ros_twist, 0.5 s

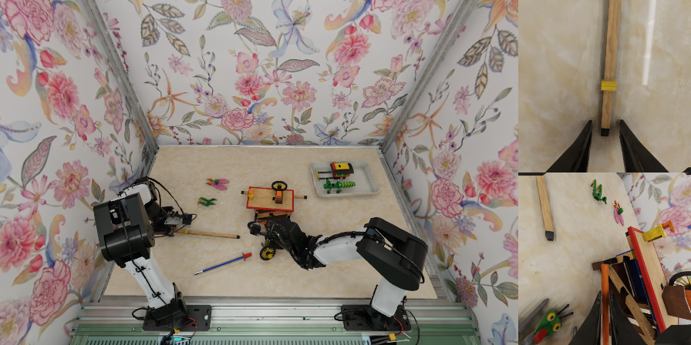R 292 22 56, 71 47 -53, 69 -31 65, 8. L 292 387 14, -1 -21 -98, -100 3 0, 35. Camera -137 60 876, 64 -1 -77, 0 -100 1

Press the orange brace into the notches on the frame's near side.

right_twist: {linear: {x: 0.018, y: -0.005, z: -0.011}, angular: {x: -0.01, y: 0.00, z: -0.01}}
right_gripper: {position: 0.000}
left_twist: {linear: {x: 0.000, y: 0.000, z: 0.000}, angular: {x: 0.00, y: 0.00, z: 0.00}}
left_gripper: {position: 0.034}
